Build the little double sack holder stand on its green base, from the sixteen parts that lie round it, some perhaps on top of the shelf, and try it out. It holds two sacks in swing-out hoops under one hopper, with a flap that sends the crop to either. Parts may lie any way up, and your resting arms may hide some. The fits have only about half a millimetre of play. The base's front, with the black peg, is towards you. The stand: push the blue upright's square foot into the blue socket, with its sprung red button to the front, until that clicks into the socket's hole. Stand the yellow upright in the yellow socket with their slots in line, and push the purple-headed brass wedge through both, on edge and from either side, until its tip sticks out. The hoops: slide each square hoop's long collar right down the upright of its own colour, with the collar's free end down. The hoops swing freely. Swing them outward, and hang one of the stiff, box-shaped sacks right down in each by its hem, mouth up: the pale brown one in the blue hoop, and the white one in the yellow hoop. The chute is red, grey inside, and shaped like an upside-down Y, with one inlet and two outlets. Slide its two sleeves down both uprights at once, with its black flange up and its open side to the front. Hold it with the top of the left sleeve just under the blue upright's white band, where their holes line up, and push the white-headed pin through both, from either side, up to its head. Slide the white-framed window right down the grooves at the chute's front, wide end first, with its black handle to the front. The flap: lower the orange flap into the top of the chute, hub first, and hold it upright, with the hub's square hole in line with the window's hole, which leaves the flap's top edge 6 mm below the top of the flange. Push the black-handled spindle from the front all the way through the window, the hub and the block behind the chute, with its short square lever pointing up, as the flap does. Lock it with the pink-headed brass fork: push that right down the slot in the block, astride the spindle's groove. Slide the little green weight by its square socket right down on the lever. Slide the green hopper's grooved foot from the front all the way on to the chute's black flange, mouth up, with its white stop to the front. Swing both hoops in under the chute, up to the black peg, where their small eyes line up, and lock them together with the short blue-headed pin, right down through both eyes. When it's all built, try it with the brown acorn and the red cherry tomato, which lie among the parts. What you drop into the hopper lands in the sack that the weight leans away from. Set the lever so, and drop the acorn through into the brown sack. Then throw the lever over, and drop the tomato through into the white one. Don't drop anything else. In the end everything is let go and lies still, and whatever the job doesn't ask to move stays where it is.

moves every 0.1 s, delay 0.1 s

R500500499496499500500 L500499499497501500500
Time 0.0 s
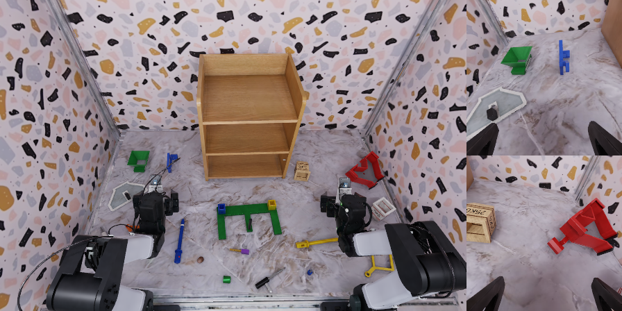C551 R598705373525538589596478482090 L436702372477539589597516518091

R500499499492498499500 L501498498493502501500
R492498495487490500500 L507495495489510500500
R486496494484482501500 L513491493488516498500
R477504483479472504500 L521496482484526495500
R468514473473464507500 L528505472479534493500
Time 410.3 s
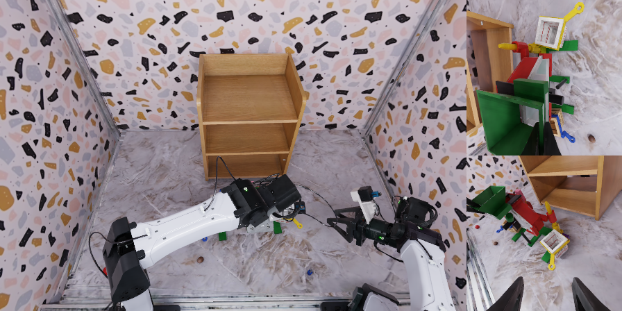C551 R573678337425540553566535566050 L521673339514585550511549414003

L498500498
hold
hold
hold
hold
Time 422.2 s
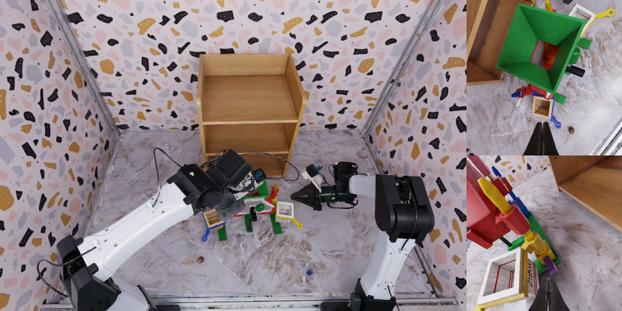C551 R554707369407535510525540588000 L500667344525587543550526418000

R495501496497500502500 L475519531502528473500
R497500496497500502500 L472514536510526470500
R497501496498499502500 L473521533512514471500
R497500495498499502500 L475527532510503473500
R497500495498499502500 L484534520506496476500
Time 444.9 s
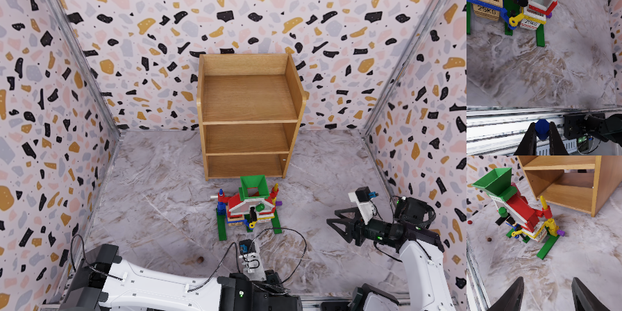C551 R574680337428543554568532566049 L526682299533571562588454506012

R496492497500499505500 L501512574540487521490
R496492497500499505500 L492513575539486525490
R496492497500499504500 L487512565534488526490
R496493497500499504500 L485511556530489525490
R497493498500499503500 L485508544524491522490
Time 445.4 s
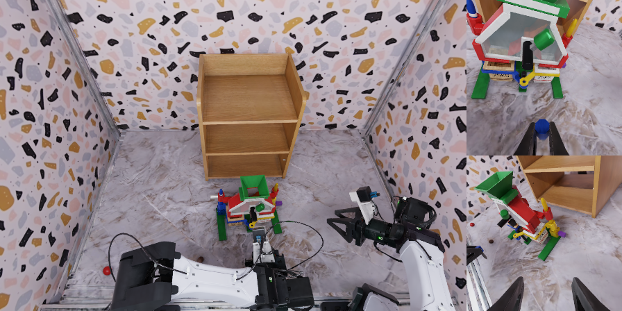C551 R574679337427542554568534566049 L524692324504547588598479506012

R498495498 L487506536520492520490
R499497499 L490504528516494515490
L492504524514495513490
L496501520510497507490
L499498518507498504490
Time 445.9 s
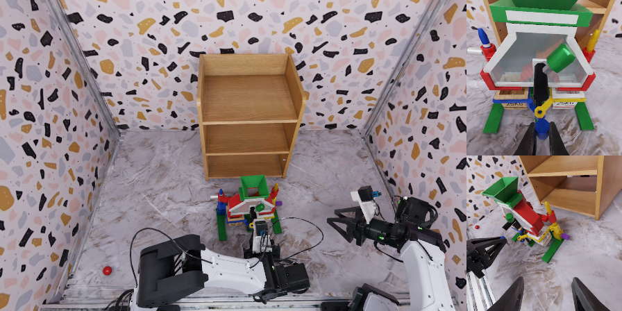C551 R573678337425540553566535566049 L519696335490532594599497512012

L500498517506499503490
L500498517506499502490
L499498517506498501490
L500496517506498500490
L500495513506498500490
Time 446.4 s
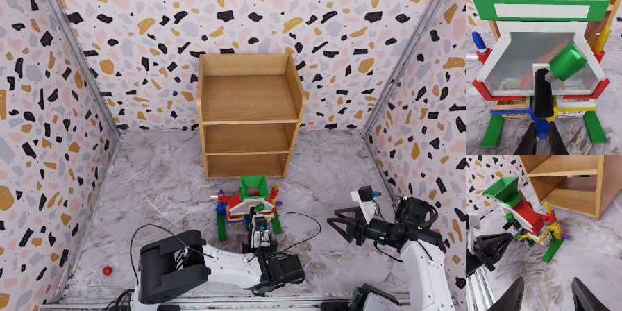C551 R573678337425540553566536566049 L518698340488530595599500512012

L498496508505498501490
L498496505505498501490
L498495505504498501490
L498495505504498501490
L498495504504498501490
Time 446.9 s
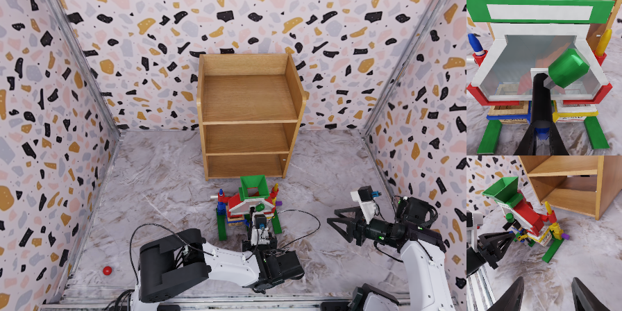C551 R573678337425540553566536566049 L518699341488529595599501512012

L498495504504498500490
L498495504504498500490
L498496504504498500490
L498497503503498501490
L499499502
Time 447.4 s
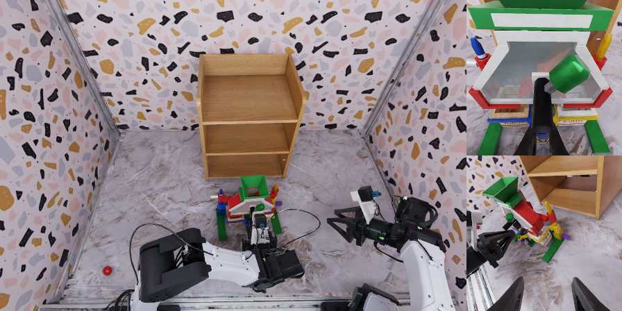C551 R573678337425540553566536566049 L518697342487527595599500513012

hold
hold
L501502500
L501502500
hold
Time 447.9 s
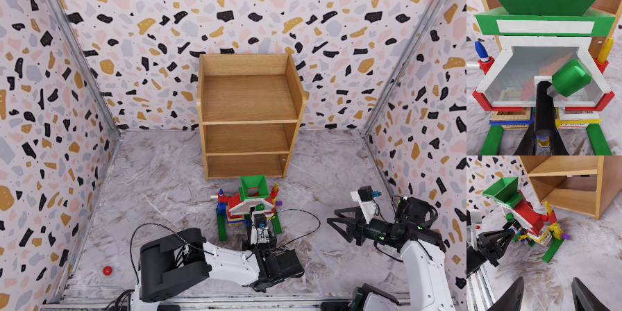C551 R573678337425540553566536566049 L518697342486525596599501514012

hold
hold
hold
hold
hold
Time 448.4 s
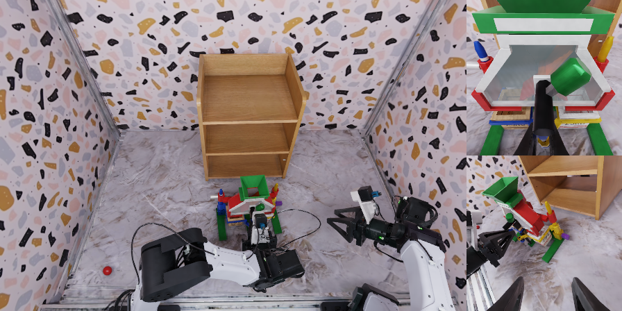C551 R573678337425540553566536566049 L518697342486525596599501514012

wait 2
L501502500
L501503501
L501503502501501499490
L501502503
L500502503
L498502502
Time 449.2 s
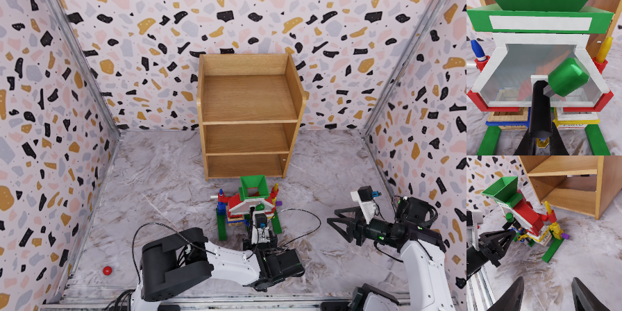C551 R573678337425540553566535566049 L518698343486525596599500514012

L497502501
L497503500500500501490
L497503500
L497502500
L497502500
L497502500
L498502499
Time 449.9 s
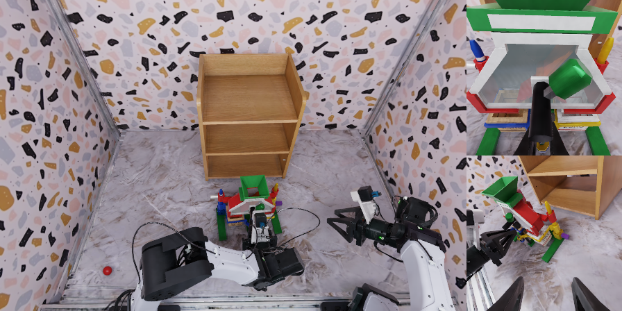C551 R573678337425540553566535566049 L518698344486524596599500514012

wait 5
L501501499
L501502499
L501503499499501501490
L501505499
L502507499
L502508499
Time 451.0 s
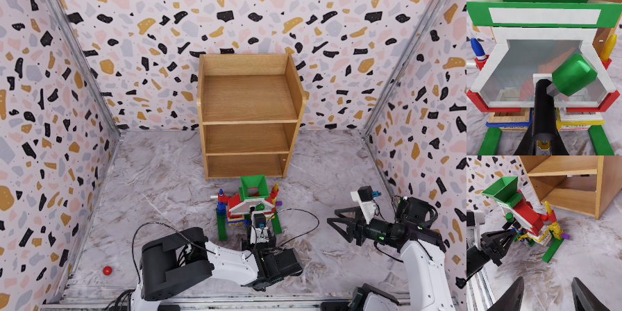C551 R573678337425540553566535566049 L518699344486524596599501514012

L502510499
L502511499
L502512499499501499490
L502513499
L502511499
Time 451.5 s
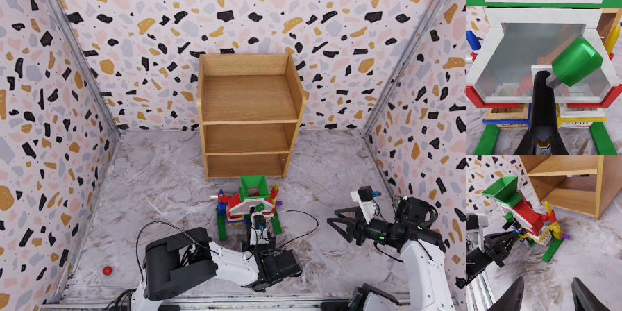C551 R573678337425540553566535566049 L518701344486524596599500514012

L502509499
L502507499499500501490
L501506499
L501505499
L501504499
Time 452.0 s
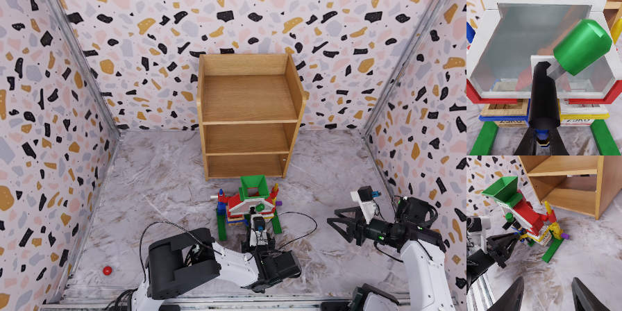C551 R573678337425540553566535566049 L518703344486524596599500514012

L501503499
L501503499
L501503499
L502501499
hold
hold
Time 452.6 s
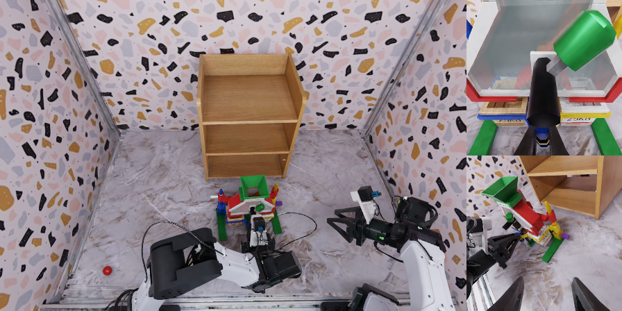C551 R573678337425540553566535566049 L518704344486525596599500515012

hold
hold
L501500500500500500523
L501500500500500500523
L501500500500500500518
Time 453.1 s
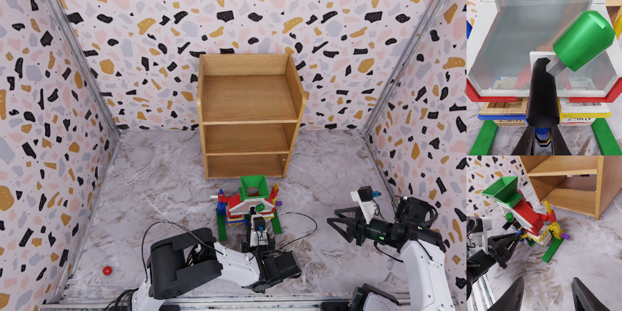C551 R573678337425540553566535566049 L517704344485525596599501515024

hold
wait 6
L499500497
L498501494501499501500
L498499490
L498498487
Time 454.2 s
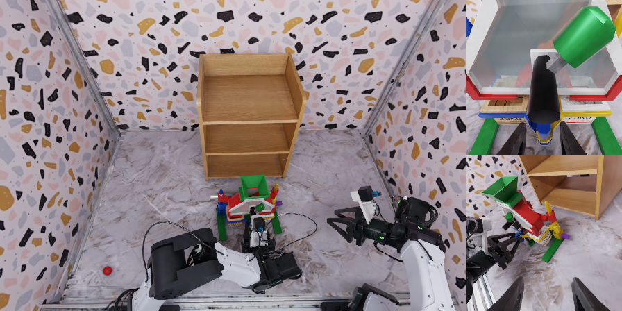C551 R573678337425540553566535566049 L518704343485525596599501515033

L496497484500499502500
L495498483499499503500
L494496482495501507500
L492494482491503512500
L485497483482505518507
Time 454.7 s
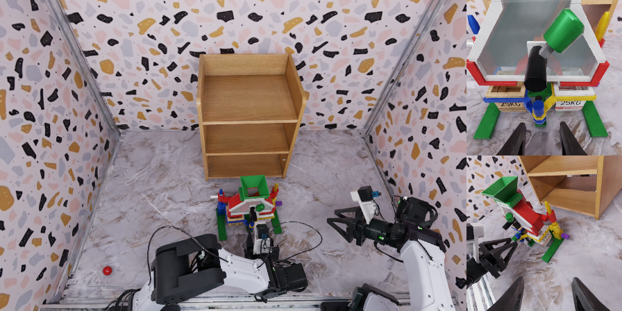C551 R573678337425540553566535566049 L520703337487527595599502514033

L481500484475507522507
L475498479468509525505
L473497473464512528500
L467496467461514530500
L462496462459515531500
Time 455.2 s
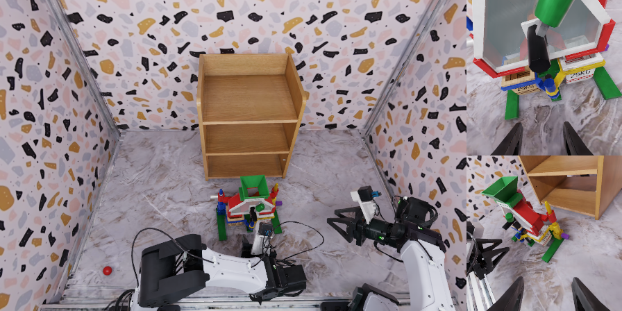C551 R573678337425540553566535566049 L515703330486551585596527499040

L457493458458517530500
L454491455457518528500
L450494459457520525500
L448498464456521523500
L454505478458524516500
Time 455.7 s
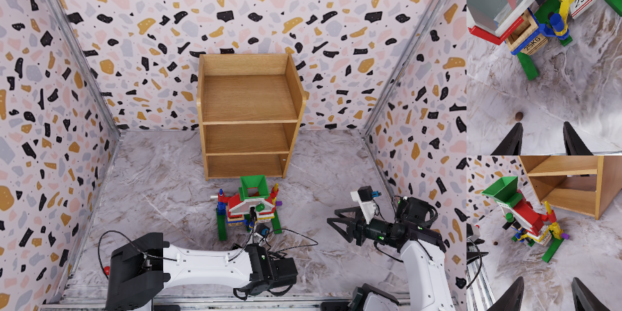C551 R573678337425540553566535566049 L504700318482580557582545464040

L459512488459526510500
L462515496461527502500
L467515499463529495500
L473514500469529488500
L479513500475529483500
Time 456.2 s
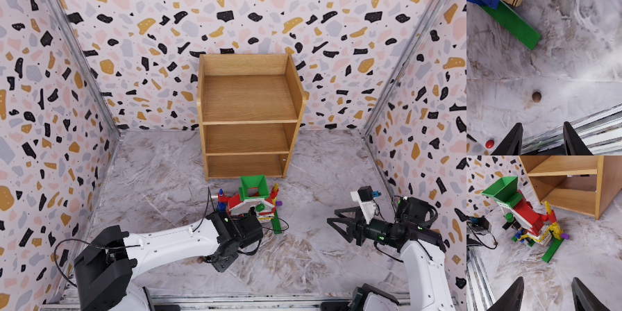C551 R573678337425540553566535566049 L486704319483596521567527431040

L485518500483523483500
L490523502489517485500
L493522498493511490500
L494516496495506494500
L499508495497504496500
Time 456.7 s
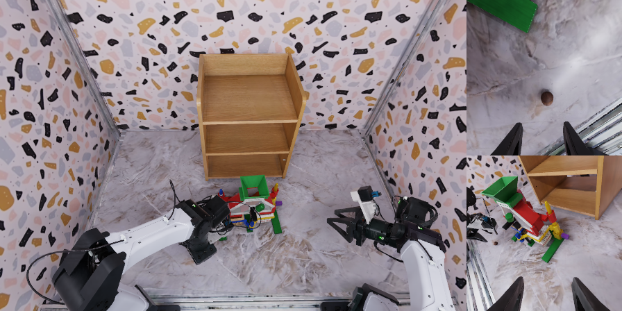C551 R573678337425540553566535566049 L477712322496600504557506418040

L501504495497503496500
L502502495498502496500
L501502494497502497500
L501502494497501497500
L501502494497501497500
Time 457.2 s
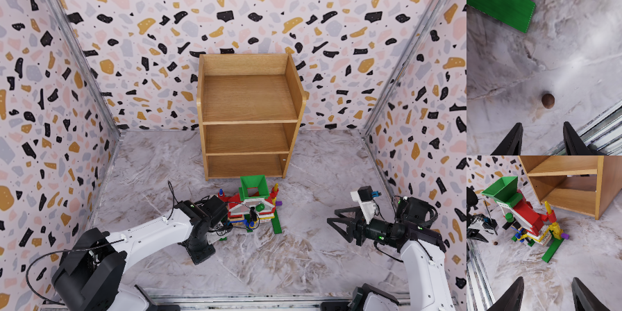C551 R573678337425540553566535566049 L477713322497600504555505417040

L501502494498501497500
L501501496
L501499499
L501497501
L501498501
